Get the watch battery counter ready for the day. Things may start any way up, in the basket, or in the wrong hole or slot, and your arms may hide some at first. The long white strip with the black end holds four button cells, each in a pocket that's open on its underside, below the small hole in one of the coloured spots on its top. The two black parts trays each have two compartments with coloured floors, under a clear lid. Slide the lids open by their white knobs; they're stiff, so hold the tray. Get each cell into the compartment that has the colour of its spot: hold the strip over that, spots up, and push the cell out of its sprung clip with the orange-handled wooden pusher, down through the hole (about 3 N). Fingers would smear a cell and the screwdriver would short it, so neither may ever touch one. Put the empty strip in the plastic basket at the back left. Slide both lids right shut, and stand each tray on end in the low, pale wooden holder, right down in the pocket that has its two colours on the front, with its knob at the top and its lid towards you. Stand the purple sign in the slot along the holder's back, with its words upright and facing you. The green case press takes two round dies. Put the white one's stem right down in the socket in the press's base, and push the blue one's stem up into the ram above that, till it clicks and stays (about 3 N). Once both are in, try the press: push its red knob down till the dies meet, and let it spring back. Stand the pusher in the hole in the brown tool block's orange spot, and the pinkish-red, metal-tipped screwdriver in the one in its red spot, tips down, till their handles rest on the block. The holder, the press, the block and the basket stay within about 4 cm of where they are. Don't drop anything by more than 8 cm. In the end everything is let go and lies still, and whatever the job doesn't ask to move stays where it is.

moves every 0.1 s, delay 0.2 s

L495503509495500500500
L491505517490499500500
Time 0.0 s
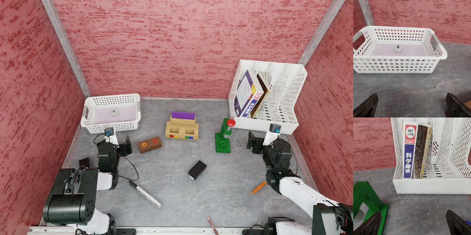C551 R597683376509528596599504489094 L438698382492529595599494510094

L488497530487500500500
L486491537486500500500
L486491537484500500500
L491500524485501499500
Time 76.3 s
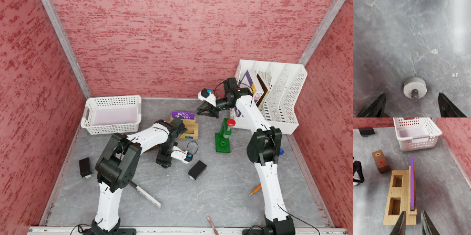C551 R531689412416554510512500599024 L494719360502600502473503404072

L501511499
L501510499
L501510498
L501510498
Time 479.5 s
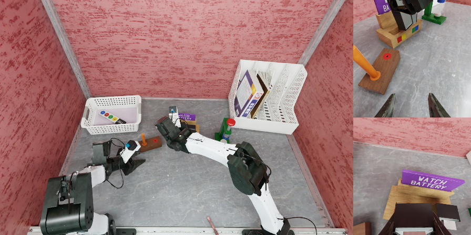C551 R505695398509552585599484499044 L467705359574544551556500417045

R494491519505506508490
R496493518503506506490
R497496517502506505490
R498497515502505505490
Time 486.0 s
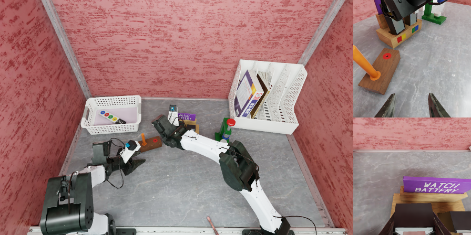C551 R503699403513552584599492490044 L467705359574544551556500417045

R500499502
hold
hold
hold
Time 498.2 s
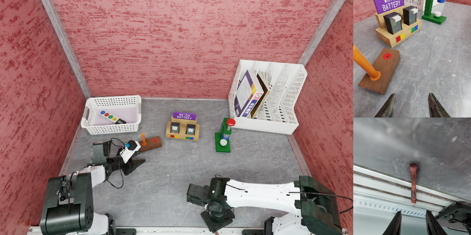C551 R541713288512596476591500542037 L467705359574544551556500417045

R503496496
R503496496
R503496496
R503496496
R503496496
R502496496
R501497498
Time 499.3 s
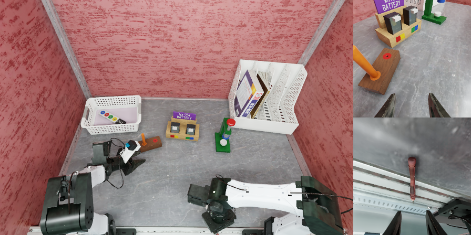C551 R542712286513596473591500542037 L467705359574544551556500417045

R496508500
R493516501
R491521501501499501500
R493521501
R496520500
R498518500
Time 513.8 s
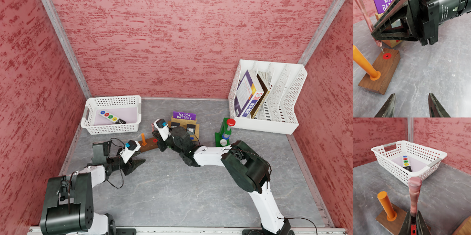C551 R477699388427527563565499576010 L467705359574544551556500417045

R504509498
R504510498
R504510498
R504511498
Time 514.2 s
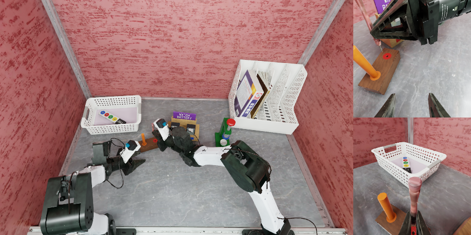C551 R477698388427526563565498576010 L467705359574544551556500417045

R504510498
R504511497
R503511497
R503511497
R503510498
R504510498
R504510498
R504511498
R503511498
R503511497
R503510497
R503510497
R503510497
R503510497
R503510497
R503510497
R503509498
R502506499
R501502500
hold
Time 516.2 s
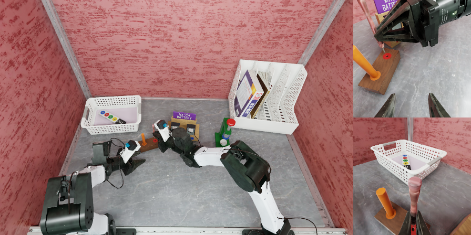C551 R478700387427528563565498576010 L467705359574544551556500417045

hold
R500502500
R500503500
R501505500
R501506500
R501506500
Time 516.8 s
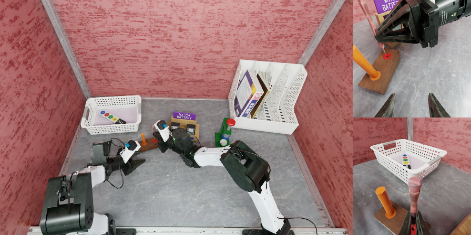C551 R478701387427527563565498576010 L467705359574544551556500417045

R500505500
R500505500
R501505500
R501506500
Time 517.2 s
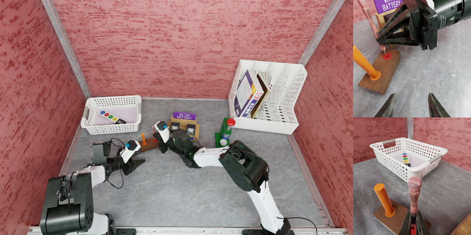C551 R478703387427528563565498576010 L467705359574544551556500417045

R501507500
R500508500
R500510500
R500508500
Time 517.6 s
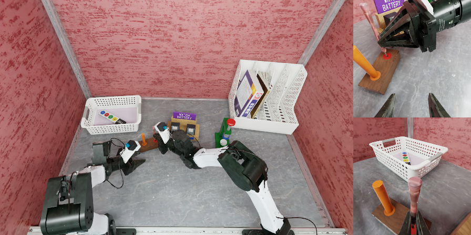C551 R478704387427528563565498576010 L467705359574544551556500417045

R500507500
R500507500
R500505500
R500507500
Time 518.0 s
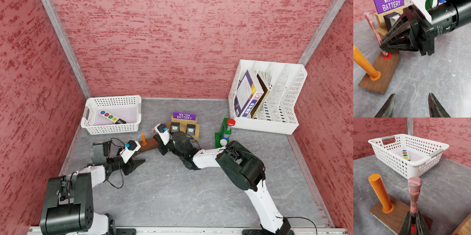C551 R478707387427528563565498576010 L467705359574544551556500417045

R501508500
R501507500
R501506500
R501506499
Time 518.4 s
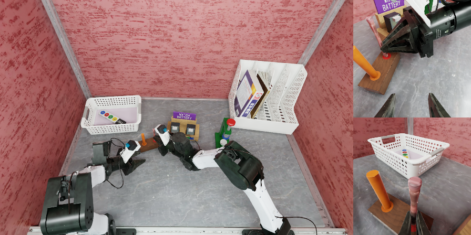C551 R478708387427527563565498576010 L467705359574544551556500417045

R501506499
R501506499
R501506499
R501506499
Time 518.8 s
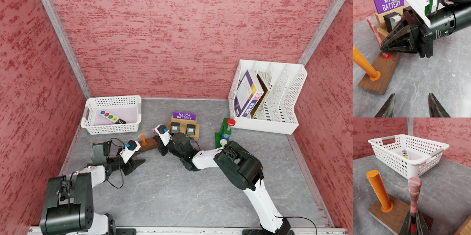C551 R478708387427526563565498576010 L467705359574544551556500417045

R501506499
R501506499
R501506499
R501505500
R501505499
R501506499
R501506499
R501505499
R501506500
R501505499
R501506499
R501506499
R501505500
R501506499
R501506499
R501506499
R501505499
R501506499
R501505499
R501505499499500499532
R501506499499500499532
R501505499499500499523
hold
R499495501
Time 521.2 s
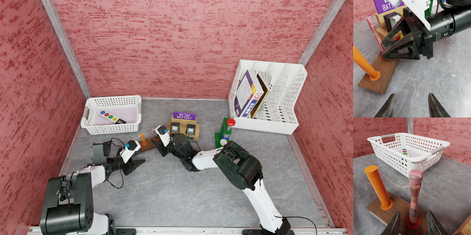C551 R478710387427527563565498576040 L467705359574544551556500417045

R499495501
R508486493
R517478485
R526469478
R527456478502500503500
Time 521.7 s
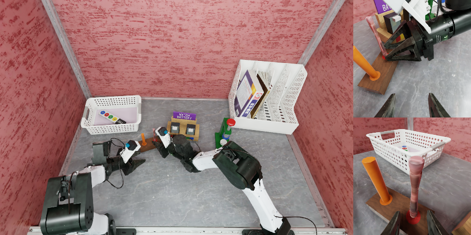C551 R480713386428530562565498576040 L467705359574544551556500417045

R521452484504500504500
R526443481505500505500
R533439474505500505500
R525448480505499505500
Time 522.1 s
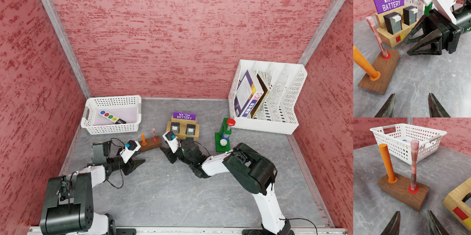C551 R489710377429534562565499576040 L467705359574544551556500417045

R511457492505499505500
R500473500504499504500
R499483500502499502500
R499484500502499502500
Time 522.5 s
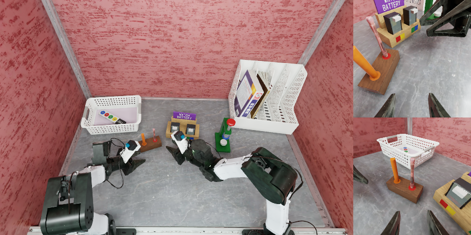C551 R497700372428530563565498576040 L467705359574544551556500417045

R499484500502499502500
R499483500502500503500
R499483500502500503500
R499483500502500503500
R499483500502500503500
R499483501502500503500
R499483500502500503500
R499484500502500502500
R499486500
R499487500
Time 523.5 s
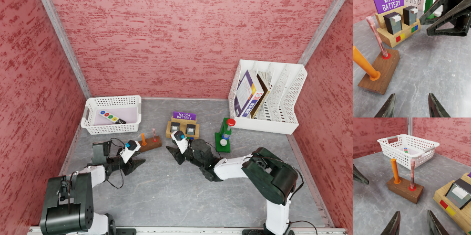C551 R497699372428530563565498576040 L467705359574544551556500417045

R499488501
R499488500
R499487501
R499487501
R499487501
R499487501
R499487501502500502500
R499488501502500502500
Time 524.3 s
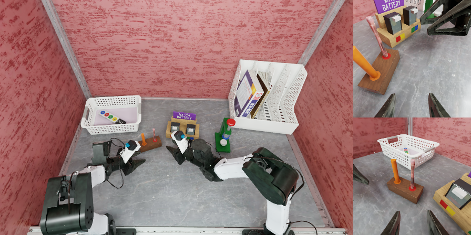C551 R497699372428530563565498576040 L467705359574544551556500417045

R499491501
R499495501
R499495501
R499495501
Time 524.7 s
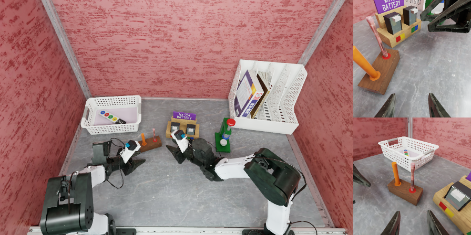C551 R497697372428529563565498576040 L467705359574544551556500417045

R499495501
R499495501
R499495501
R499495501
R499495501
R499495501
R499496501
R499498501
hold
R499498501
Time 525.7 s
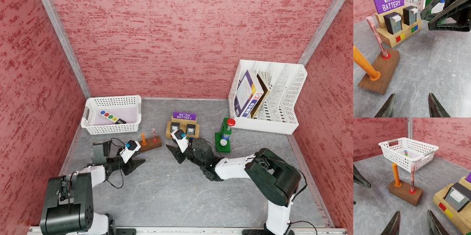C551 R497696372428528563565498576040 L467705359574544551556500417045

hold
R499498501
R499498501
R499498501
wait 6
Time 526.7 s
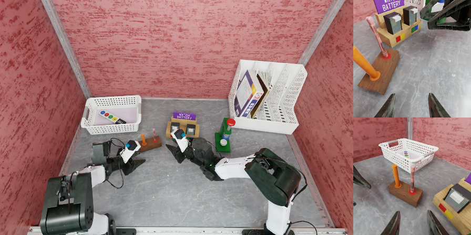C551 R496696372428528563565498576040 L467705359574544551556500417045

done
